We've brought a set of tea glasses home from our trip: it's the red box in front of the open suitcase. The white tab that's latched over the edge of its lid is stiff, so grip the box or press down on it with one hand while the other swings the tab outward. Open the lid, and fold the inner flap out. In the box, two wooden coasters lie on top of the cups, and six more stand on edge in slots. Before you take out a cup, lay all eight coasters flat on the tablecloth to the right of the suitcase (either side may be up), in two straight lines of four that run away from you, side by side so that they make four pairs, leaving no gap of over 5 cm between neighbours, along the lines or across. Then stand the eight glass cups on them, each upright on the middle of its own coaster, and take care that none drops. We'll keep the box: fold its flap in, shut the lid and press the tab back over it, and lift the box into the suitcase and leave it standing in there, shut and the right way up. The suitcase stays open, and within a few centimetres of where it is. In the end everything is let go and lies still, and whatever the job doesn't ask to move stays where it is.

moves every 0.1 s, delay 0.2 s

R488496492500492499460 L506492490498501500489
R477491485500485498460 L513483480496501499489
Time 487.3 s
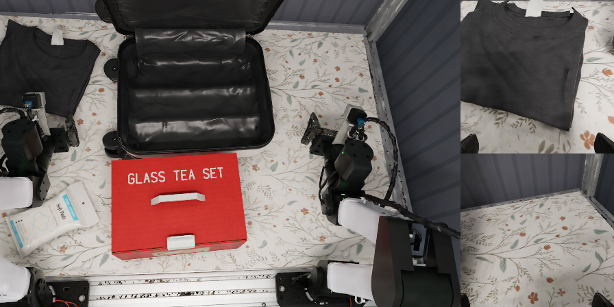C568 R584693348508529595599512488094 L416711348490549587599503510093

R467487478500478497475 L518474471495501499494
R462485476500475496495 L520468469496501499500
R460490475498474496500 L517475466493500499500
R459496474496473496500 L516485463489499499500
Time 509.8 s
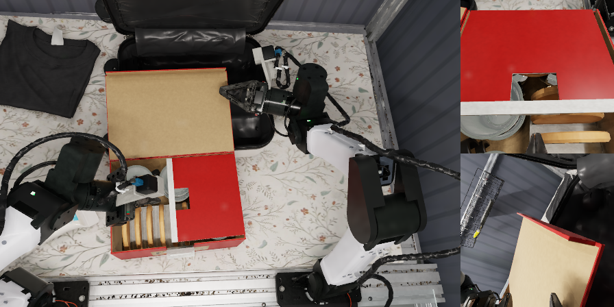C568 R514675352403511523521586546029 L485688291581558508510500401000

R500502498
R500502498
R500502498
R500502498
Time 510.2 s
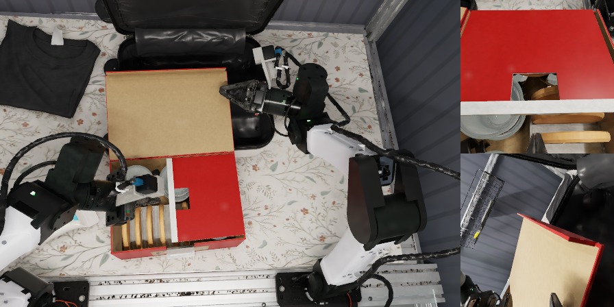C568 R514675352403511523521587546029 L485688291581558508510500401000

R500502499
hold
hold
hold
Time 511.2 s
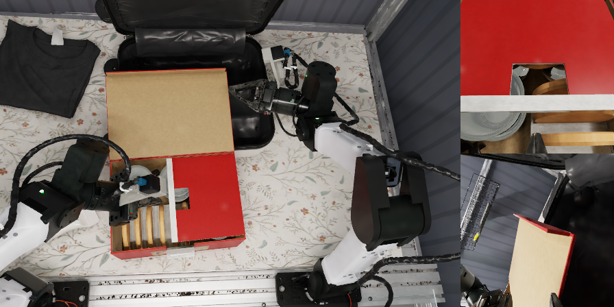C568 R520675353404514524523588541029 L486694292581559507510497401000

R522491474507489478500 L514505503
R524501468505489476500 L509504503
R526505465504489474500 L505500502
R527505466504489473500 L503498501
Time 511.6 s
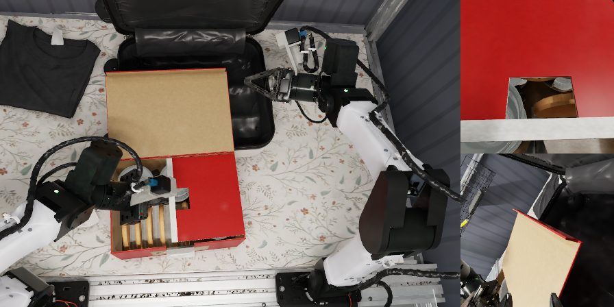C568 R528666353406527521534577554029 L491696293581558507510498401000

R528507467504489473500 L502489500
R529510468503489474500 L502479499
R528512471501488474500 L502470499
R527511474500488474500 L503463498
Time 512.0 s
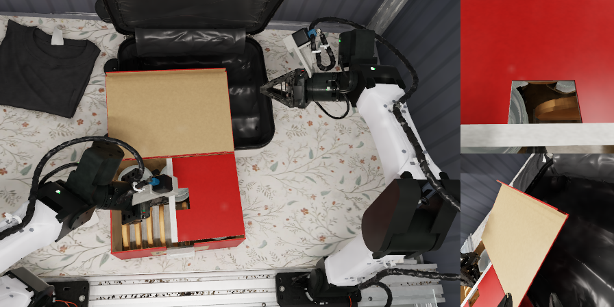C568 R537665348414548518548560564029 L491695294581559508511498401000

R525509477501488474500 L507460494
R526508476501488474500 L510460489
R527508477500488474500 L513460485
R528507479500488474500 L515460484
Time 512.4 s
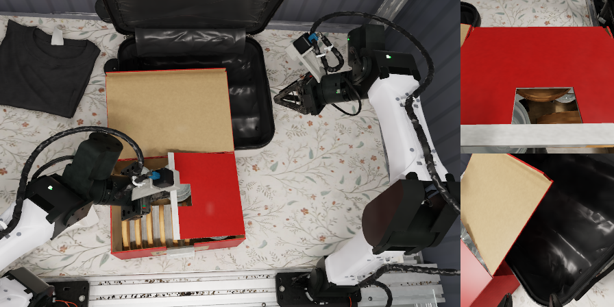C568 R545667345427567515554543572029 L493685294581558509511500401000

R529508480500489474500 L518462484499498502500
R530508480500489474500 L520464484499497502500
R530507480500489474500 L523467485499496502500
R530504481501488474500 L526469487499496502500
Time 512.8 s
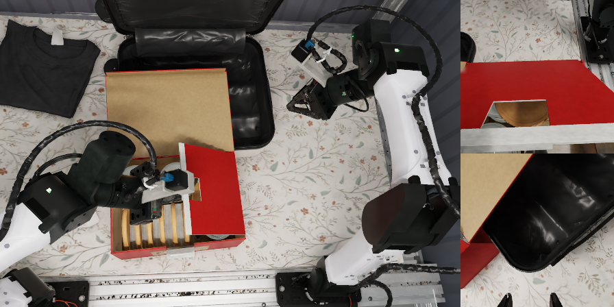C568 R553670342445582513556525579029 L500673289582557507508500400000

R530501482502488474500 L530473492499495502500
R531499481503489473500 L533477497499495502500
R522495483502491480500 L535480501499495502500
R512492483501494488500 L537481504500495502500
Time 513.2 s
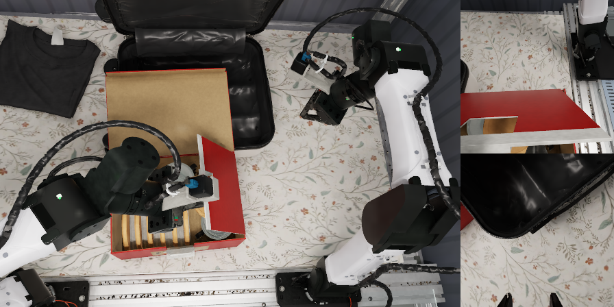C568 R562673341466593512553509585029 L509663284582558506507500400000

R504493484499495494500 L539484506501495501500
R500494485498497497500 L540487506501496500500
R498494485498497498500 L541492506501496500500
R498494485498498498500 L543493506502496499500
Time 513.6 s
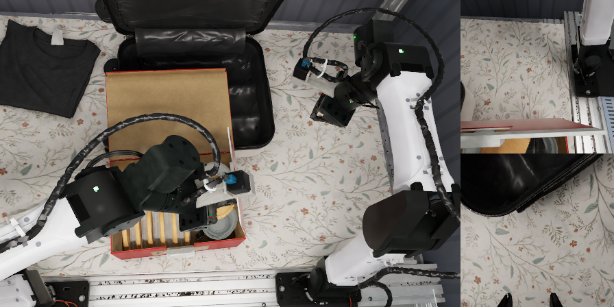C568 R567673340477596514550499587029 L522659285580559506509499400000

R497494486498498499500 L544497506502497499500
R498496490 L545499507503497498500
R499499494 L544503508503497497500
R500501498 L543506507503497496500
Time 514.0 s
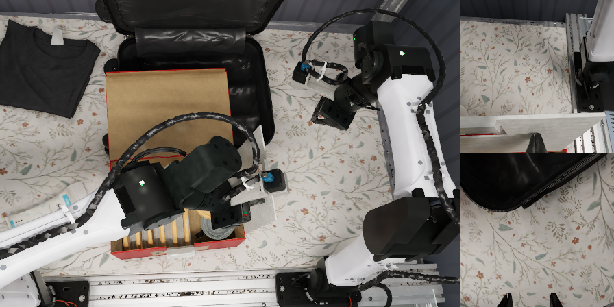C568 R566672338478597513548499588029 L535661286578562506509497400000

L540510506503497496500
L538513506504497495500
L535516505504497495500
L533519505504498495500
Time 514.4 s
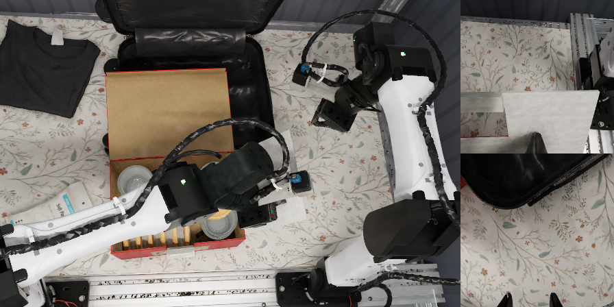C568 R566671336478597512547500588029 L546669288577563506510497401000

L529522504504498495500
L525524504504498495500
L518526502503498495500
L512530501503498496500
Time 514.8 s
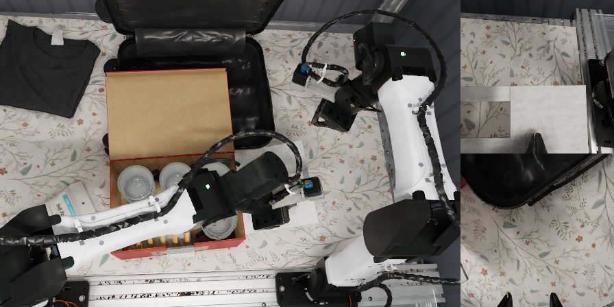C568 R566671336478597512547500588029 L554679289578563506510498401000

L499511499502498497500
L489488498503498497500
L478471498503498496500
L468459499503498495500
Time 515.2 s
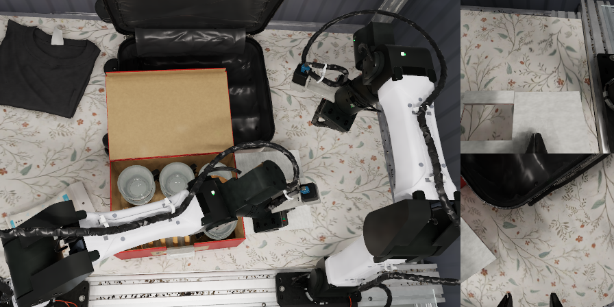C568 R566671336478597512547500588029 L555689289578563506510498401000

L461460499503497496500
L457470502502496499500
L454485501501495502500
L452494499501496504500
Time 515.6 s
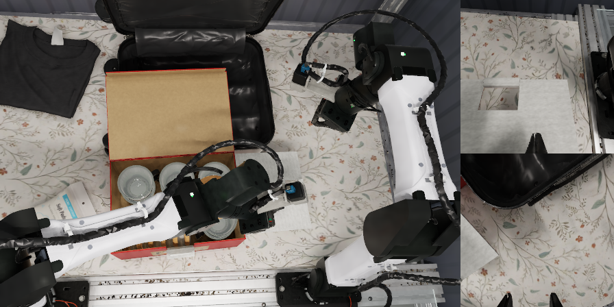C568 R566671336478597512547500588029 L546681288579560509512498401000

L452495499501496504500
L452492500501496504500
L453491501501496503500
L452493500501497503500
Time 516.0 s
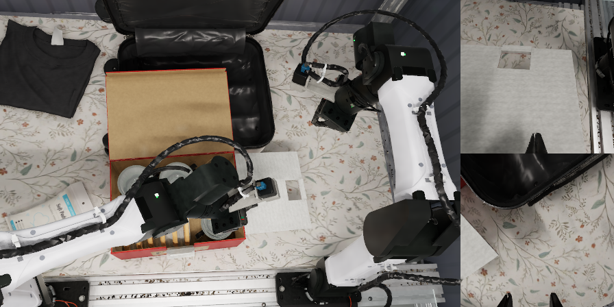C568 R566671336478597512547500588029 L532680289576563512517498402000

L452496498501497504500
L452497497501498504500
L453497496500498504500
L452498497500498504500
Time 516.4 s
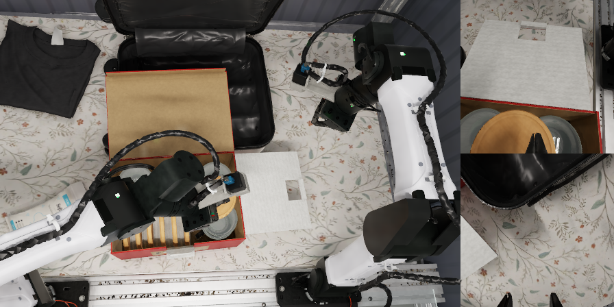C568 R566672337478597512547500588029 L518678290574565516523499403000

L452499496500498505500
L452500495499498505500
L456501494499499505500
L460503493499500505500
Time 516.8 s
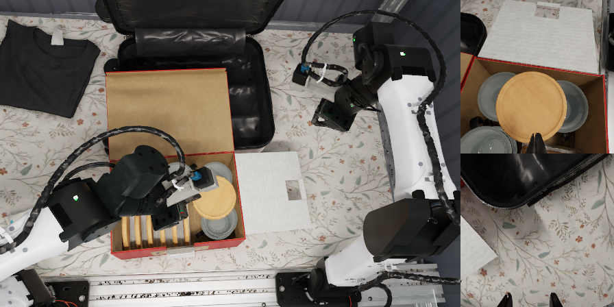C568 R566672337478597512547500588029 L503676291572567520528499404000

L467504492499501505500
L478505491499501504500
L481505491499501504500
L483505492499501503500
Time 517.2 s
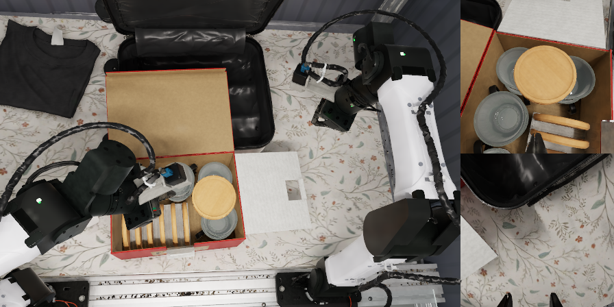C568 R566672337478597512547500588029 L492675292569569523531500405000

L482503494499501503500
L484502494
L486502493
L487502493499501502500
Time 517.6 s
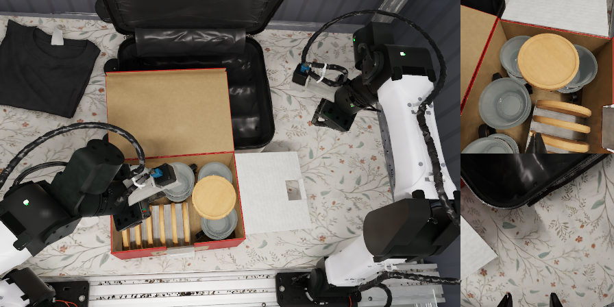C568 R566672337478597512547500588029 L488675291567571523532500405000

L488502493
L488502494
L491503494
L494503494
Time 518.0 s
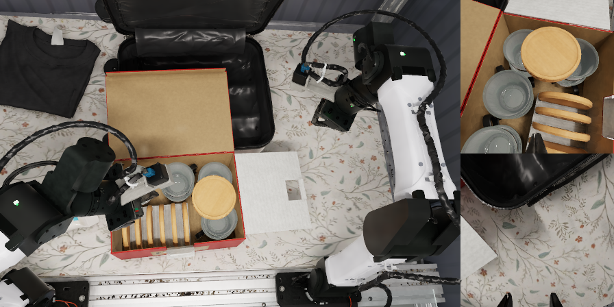C568 R566672337478597512547500588029 L485675291566571523533500406000

L496503493
L496502493
L496502494
L496502494
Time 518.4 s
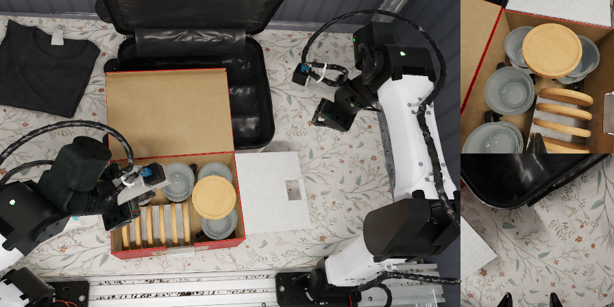C568 R566671337478597512547500588029 L483675291566572523533500405000

L497502495
L499502497
hold
hold
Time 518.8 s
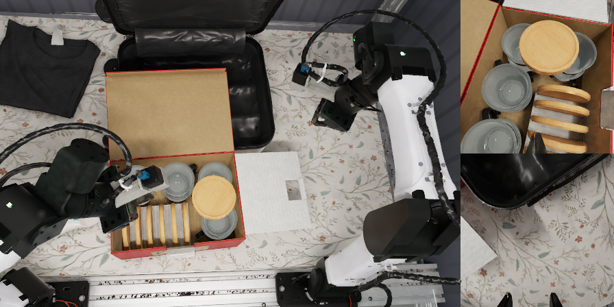C568 R566671337478597512547500588029 L483675290566572522532500405000

hold
R490503491499496498540 L487501506499493501500
R480505482499493497540 L474501513498487502500
R472507474498490495540 L462502519498481502500
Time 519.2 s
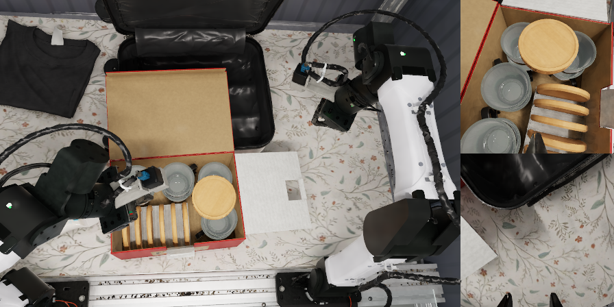C568 R566671337478597512547500588038 L482676290566572522532499405000

R471506468499489494525 L459502521497479503500
R474502469501490493516 L458505519496479504500
R476502470502491493500 L459505520496479504500
R477504471501491492500 L458505520496478504500
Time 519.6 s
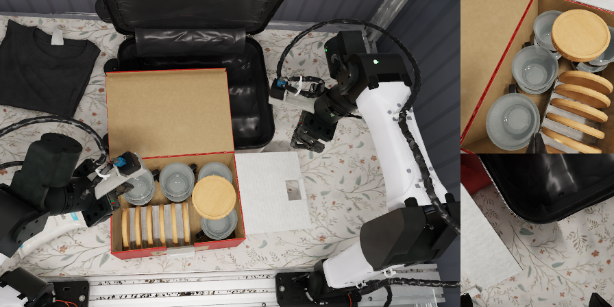C568 R556674330479598506536502593091 L471675295561573532548499412000

R477506471501491492500 L457504520497478504500
R478506471500491492500 L457503520497478504500
R478506471501492492500 L456503521497478505500
R479505472501492493500 L457502521497478505500
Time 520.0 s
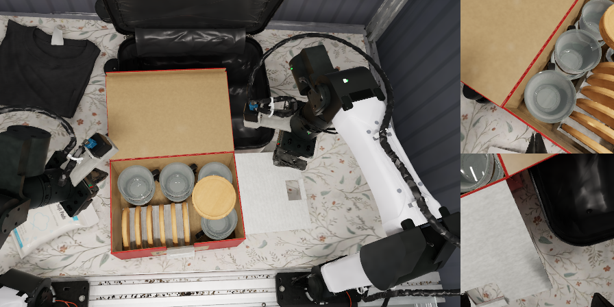C568 R545676320484599503522500597093 L458677301551576541566497425000

R479506471501492493500 L457501523497478505500
R479506472501492493500 L456499524497477504500
R479506472501492492500 L456496526498477504500
R481506474501493493500 L458495525499478504500
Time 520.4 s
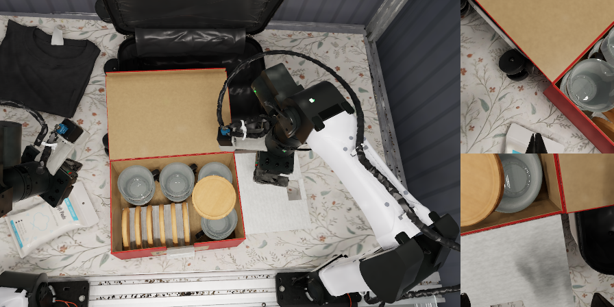C568 R535678311489599501509500600093 L445679307539579548581496441000

R485506478501494493500 L463495522499481504500
R490507482500496493500 L468494520500483504500
R498507488500499494500 L477492516501488504500
R499507490500499494500 L480491516502489503500
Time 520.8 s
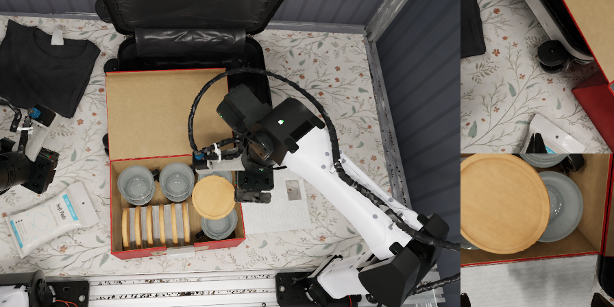C568 R526678303493600501498499600093 L434681312527582550591496458000

R500507491500499494500 L481491516502490503500
R499507490499498494500 L480492516502490503500
R500507491499498494500 L482492516502490503500
R501506493500499494500 L483491515503491503500
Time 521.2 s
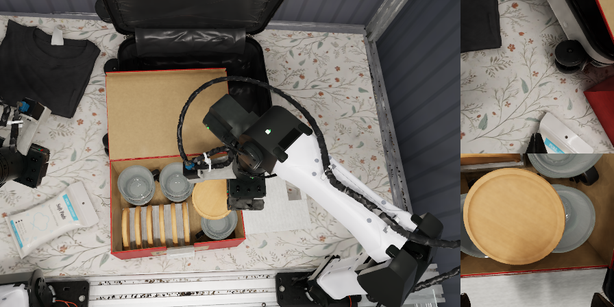C568 R523679300495600501495499600093 L429681314522583551594496466000

R501504493500499495500 L484491515503491503500
R501503493500499495500 L483490515503492503500
R501503493500499495500 L483490515503492503500
R503502495500499495500 L486490514503493503500
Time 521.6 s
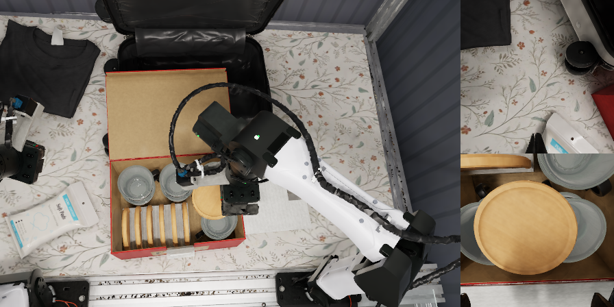C568 R521680298497600500492500600093 L426681315519584551596496471000

R505501497501500496500 L489491512503494503500
R506500499501500497500 L491491511503495503500
R506500499501500497500 L492491511504496503500
R506500499501500497500 L492491511504496503500
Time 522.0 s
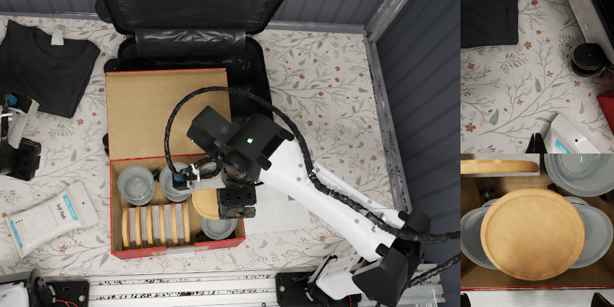C568 R520681297498600499491501600093 L424681316517584551597497474000

R506500499501500497500 L493491511504496503500
R506500499 L494492509503497502500
R505500498 L496494506502498501500
R504500498 L498497503
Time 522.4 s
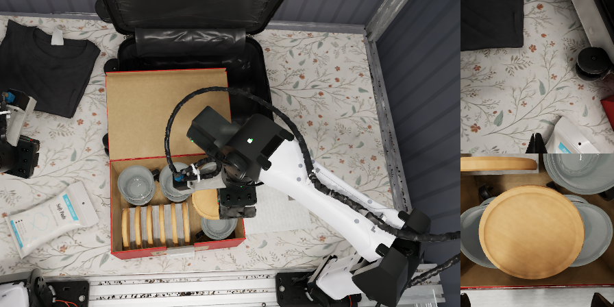C568 R520681297499600500491500600093 L423680317514584553597499476000

R503500498
R502500499
hold
hold
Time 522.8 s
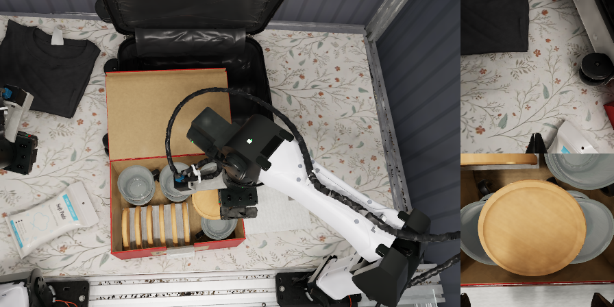C568 R521681297501600500491500600093 L422679319513583554597500477000

R501511500
R501519501
R500521503
R496519507
R494516509503500503500
R494512509503500503500
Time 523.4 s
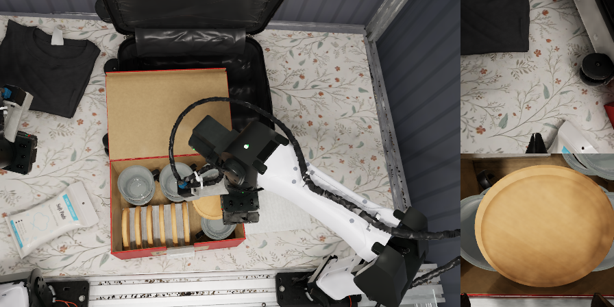C568 R523687295504600498491503600093 L422679319512583555597500478000

R494508508502500503500
R494505507502500503500
R494504506502500503500
R493503505
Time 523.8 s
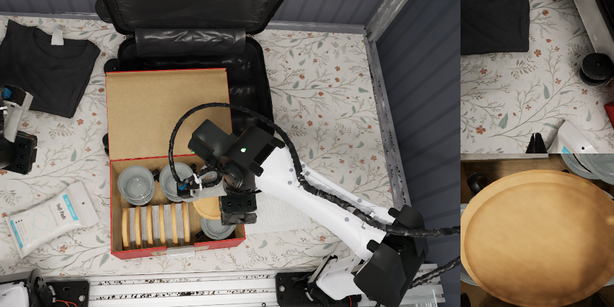C568 R523690295503600499491502600093 L422679319512583555597500478000

R491501505
R489500504
R489500504
R487500504
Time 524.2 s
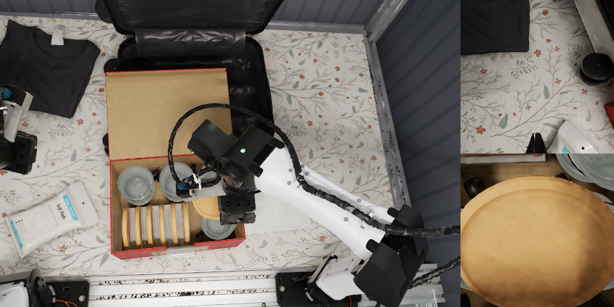C568 R522691296502600499491501600093 L422679319512583555597500478000

R485500505
R486500506
R489501506
R491501506
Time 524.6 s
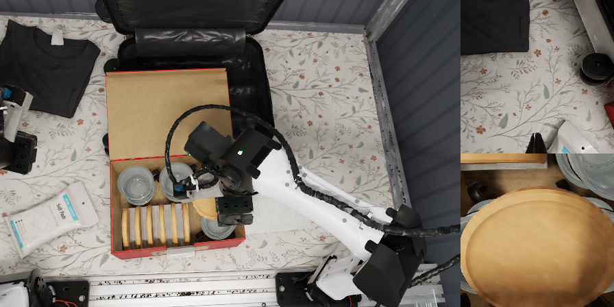C568 R520691295502600500491500600093 L422679319512583555597500478000

R492501506
R492501506
R492501506
R493500505
R495500503
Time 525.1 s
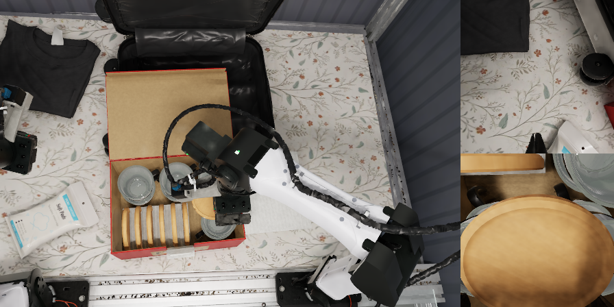C568 R519691296502600500491500600093 L422679319512583555597500478000

R497500502
hold
hold
hold
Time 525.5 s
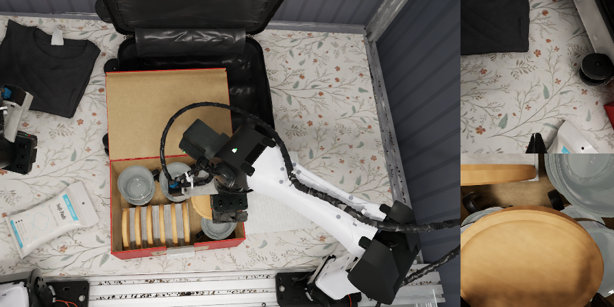C568 R518691297501600501491499600093 L422679319513583555597500478000

hold
R500500500500500500495
R500500500500500500495
R500500500500500500492
R500500500500500500492
R500499500500500500495
